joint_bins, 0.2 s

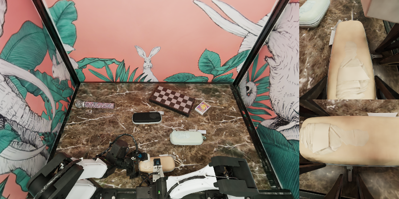R joints 92 106 60 -39 34 85, 80 19 22, 54 7 -84, 10 -100 -2, 25. L joints -35 75 9 19 38 35, 142 77 27, 9 -82 -57, -99 -10 -1, 78. Camera -133 55 895, 63 0 -78, 1 -100 0

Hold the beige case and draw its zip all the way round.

126 129 130 127 127 128 48 128 128 128 128 128 128 177
